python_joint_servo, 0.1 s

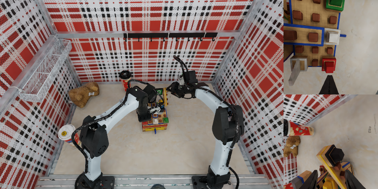R joints 11 116 96 -29 -25 38, 511 -132 173, 50 53 -68, -9 -75 -66, 46. L joints -40 110 103 -73 3 41, 304 35 171, 10 -17 -98, -98 -16 -7, 0. Camera -122 57 899, 64 0 -77, -1 -100 -1
right.servo_j([0.187, 2.021, 1.670, -0.500, -0.440, 0.655])
right.gripper.move(0.046)
left.servo_j([-0.695, 1.926, 1.803, -1.268, 0.060, 0.712])
left.gripper.move(0.000)

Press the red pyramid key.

right.servo_j([0.200, 2.010, 1.664, -0.445, -0.423, 0.656])
right.gripper.move(0.047)
left.servo_j([-0.693, 1.935, 1.800, -1.276, 0.047, 0.707])
